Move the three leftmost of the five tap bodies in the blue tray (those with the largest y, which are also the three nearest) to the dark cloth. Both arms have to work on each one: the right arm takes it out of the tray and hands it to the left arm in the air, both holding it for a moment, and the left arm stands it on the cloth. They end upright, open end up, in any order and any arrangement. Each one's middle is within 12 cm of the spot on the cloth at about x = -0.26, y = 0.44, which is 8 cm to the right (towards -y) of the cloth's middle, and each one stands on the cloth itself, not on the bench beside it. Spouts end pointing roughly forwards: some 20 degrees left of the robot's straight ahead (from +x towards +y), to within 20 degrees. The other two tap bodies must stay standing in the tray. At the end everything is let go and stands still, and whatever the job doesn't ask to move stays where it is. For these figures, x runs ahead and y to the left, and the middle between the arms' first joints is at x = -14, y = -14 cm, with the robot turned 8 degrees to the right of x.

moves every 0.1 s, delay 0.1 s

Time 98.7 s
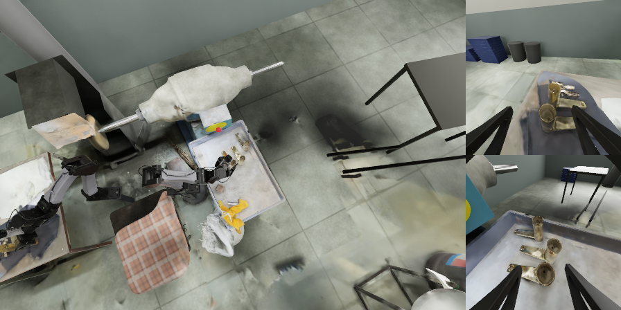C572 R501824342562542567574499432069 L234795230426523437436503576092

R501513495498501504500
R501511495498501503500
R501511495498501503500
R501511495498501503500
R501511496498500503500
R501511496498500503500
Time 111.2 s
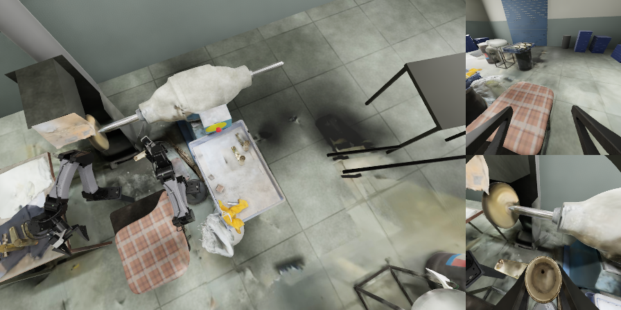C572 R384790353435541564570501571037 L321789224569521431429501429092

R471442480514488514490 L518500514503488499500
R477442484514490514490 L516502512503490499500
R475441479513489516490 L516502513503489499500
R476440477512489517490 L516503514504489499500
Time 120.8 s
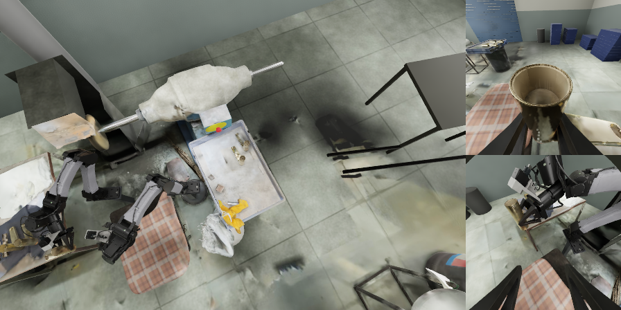C572 R348777240412547508512505599069 L302791219536528411407502463039

R508484520503503502500 L442455492479532505490
R508484520504502502500 L441453495478532506490
R507485520504502502500 L441451499478532507490
R507485520504502502500 L440450502478533507490
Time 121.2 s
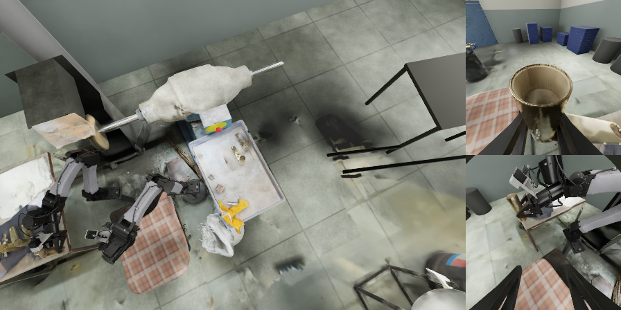C572 R348777240412547508513506599069 L287792217510529405401502490039

R508485520504502502500 L439449507478533508490
R508485520504502502500 L439449510478533508490
R507485520504502502500 L454448509478525509490
R508485520504502502500 L455447512478525510490
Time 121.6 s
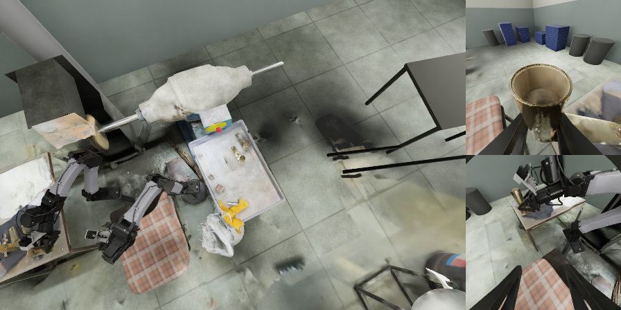C572 R348777240412547508513506599069 L273793219484530406401501517039

R507485520504502502500 L453447515478527511490
R507485520504502502500 L461446513477523511490
R508485520504502502500 L457447517477525512490
R508485520504502502500 L454447521478527512490
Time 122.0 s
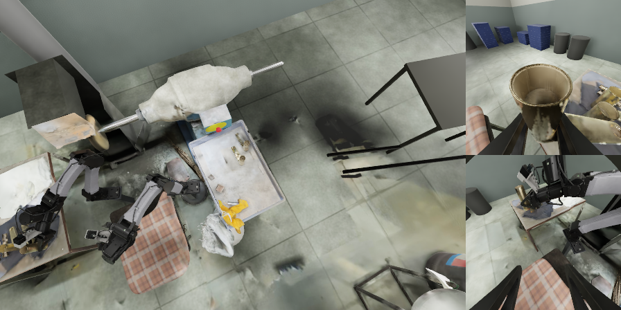C572 R348777240412547508513506599069 L264794222468530410406501533039

R508485520504502502500 L460445518478523512490
R507485520504502502500 L458446522478525512490
R507485520504502502500 L457448526478527513490
R507486518504502502500 L463448523478523513490
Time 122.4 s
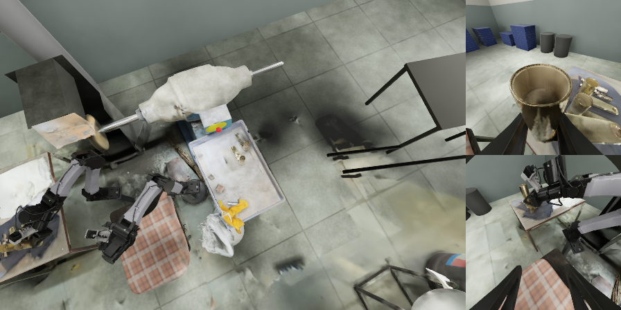C572 R348776240412546509513506599069 L255795227452531418414500551039

R507489516504502501500 L462451527478526513490
R506490515504502501500 L461452531478527514490
R506491514504502501500 L466450527479524515490
R506491514504501501500 L469460526479522515490
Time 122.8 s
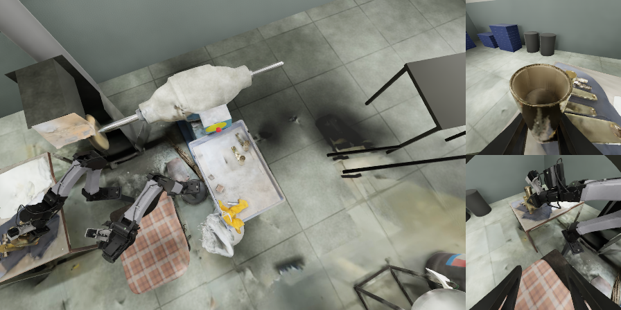C572 R348776241411545509513506599069 L246799234437531429425499566039

R506491514504501501500 L474470522479519515490
R506492513504501501500 L477474519479516515490
R506492513504501501500 L480479514480513515490
R506492513504501501500 L482477508480511516490
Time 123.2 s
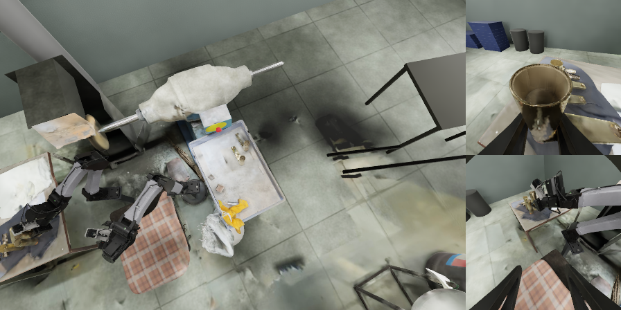C572 R348776241411545509513506599069 L243809238430533436432499573039

R506492513504501500500 L484467505479509517490
R506492513504501500500 L484468503480508516490
R506492512503501500500 L484470502480508516490
R505492511503501501500 L484475502480508516490
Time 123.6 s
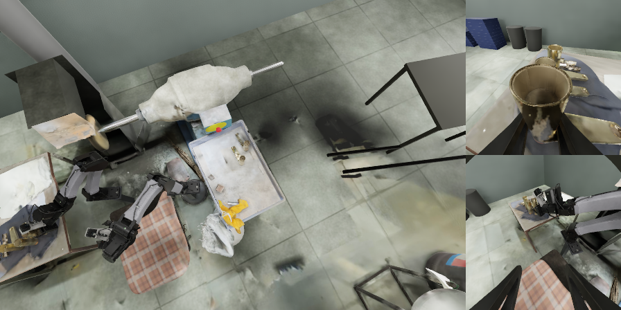C572 R349775242411545510514505599069 L243818239430533437433499574039

R505493511 L485479503481508516490
R505493510 L485474503480507516490
R505494510 L485468503480507517490
R504495509 L489474503486505512490
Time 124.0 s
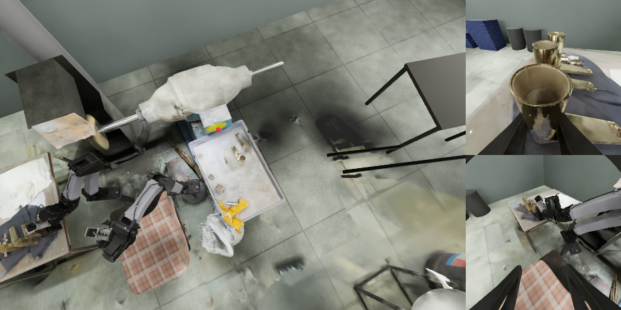C572 R349775242411545510514505599069 L242824239428528437434499575039

R504495509 L492479502490503508490
R504495509 L495484501493502505490
R504495509 L495484502493502505490
R504495509 L495487502494502504490
R504495509 L497490501495501504490
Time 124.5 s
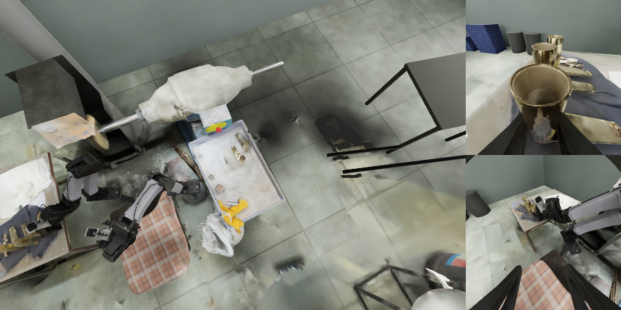C572 R349775242411545510514504599069 L242824238428527436434499575039

R504495508 L498493501496500503490
R503496506 L499495500498500502490
R502497503 L500498500499499501490
R501499502 L500500500
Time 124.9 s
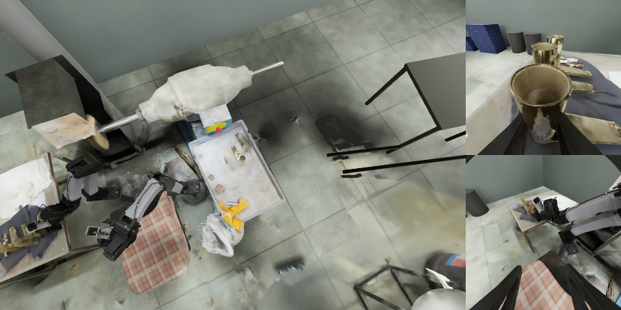C572 R350774244411544512514503599069 L242825238428527436434499575039

hold
hold
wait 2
L500499500499499500540
L500499500499499500540
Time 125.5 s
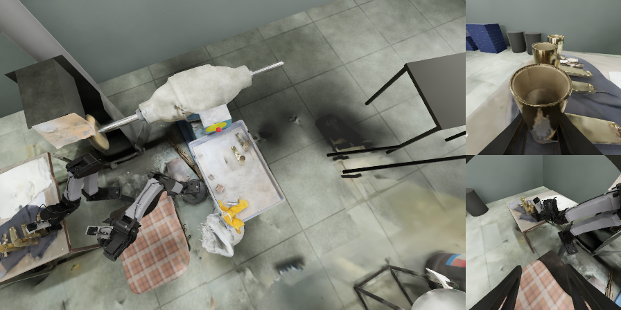C572 R350774244411544512514502599069 L242825238428527436433499574041

L500499500499500500540
L498499502499502501516
L497499503499503501512
L497499504499503501505
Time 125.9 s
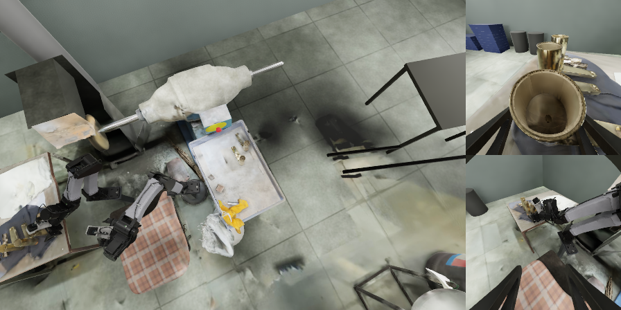C572 R350773245411544512514502599069 L242825237430527434431499572092

L497498504499503501500
L497498504499503501500
L497498504499503501500
L497498504499503501500
L497498504499503501500
L499495506500503501500
L502493507501503500500
L505487508
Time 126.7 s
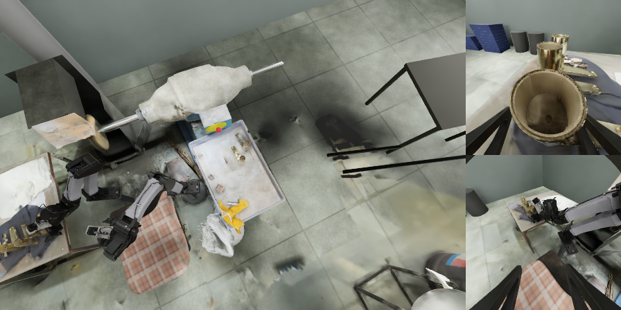C572 R350773245411544512514502599069 L243824238430526433431500572092

L507484509502503499500
L506477511502504499500
L505469512502505499500
L505464515502506499500
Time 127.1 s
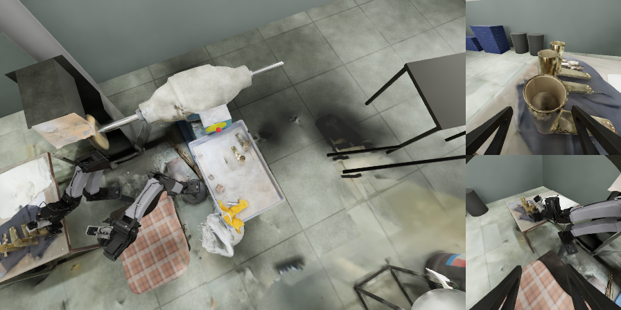C572 R350773245411544512514502599069 L245817240429525434432499573092

L506464517503506498500
L509468516503504497500
L510471514504502497500
L510477511504501497500
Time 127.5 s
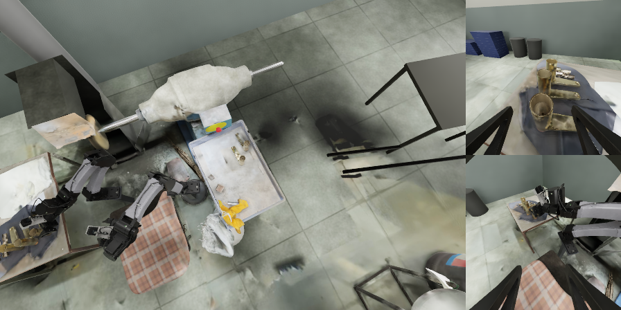C572 R350773245411544512514502599069 L248805244428523435433499574092

L510480510504500497500
L507487508503501497500
L504492507502501498500
L503495505
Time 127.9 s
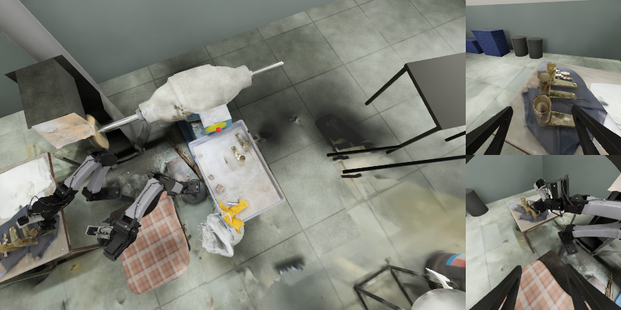C572 R350773245411544512514502599069 L250801245429526435432498574092

L502493504
L502492503
L501490503
L501490503
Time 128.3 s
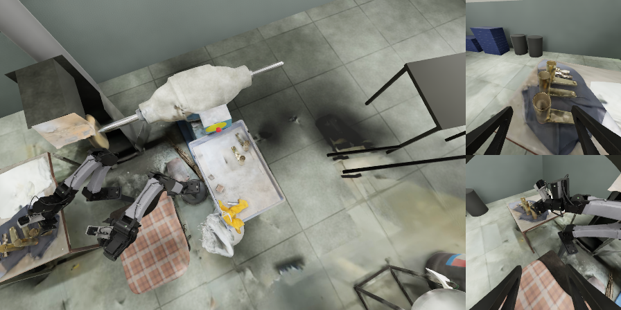C572 R350773245411544512514502599069 L250802246429527435432498573092

L501489502
L501489502
L501489502
L501489503
L501489503
L501490502
L501492502
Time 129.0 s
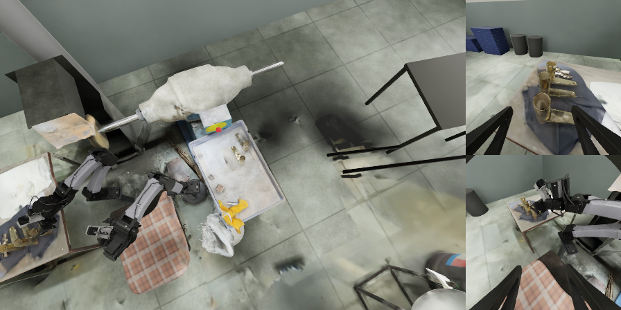C572 R350773245411544512514502599069 L250801246429527435432498573092

L501492502
L501492502
L501492502
L500492502
L500492503
L500492503
L500492503
L500492502
L500492502
L500492502
L500494502
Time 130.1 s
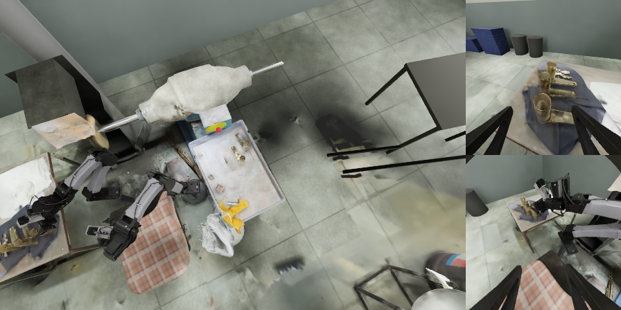C572 R350773245411544512514502599069 L250800246429527435432498573092

done
